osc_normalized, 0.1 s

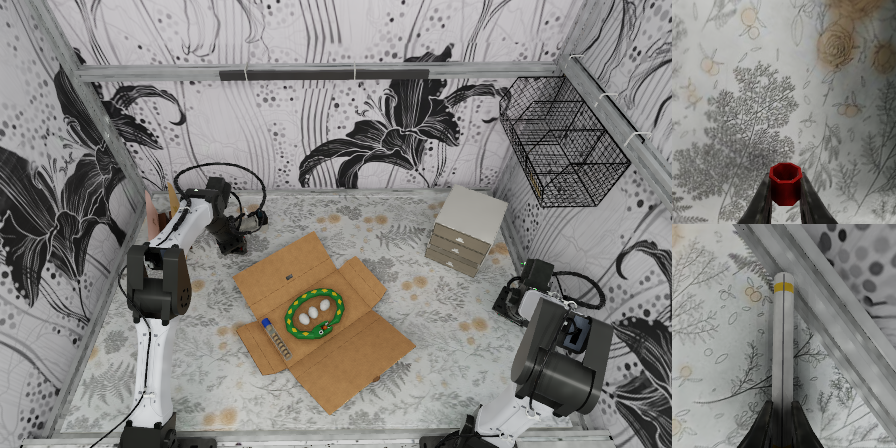R 316 -495 19, 37 -29 -88, -60 -80 1, 13. L 506 226 38, 13 -23 -96, -90 -44 -2, 20. Camera -117 -38 910, 63 0 -78, -1 -100 0

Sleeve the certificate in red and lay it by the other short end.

[-0.054, 0.078, 0.043, 0.025, 0.042, 0.077, 1.00, -0.021, -0.055, 0.053, -0.036, -0.036, -0.079, 1.00]
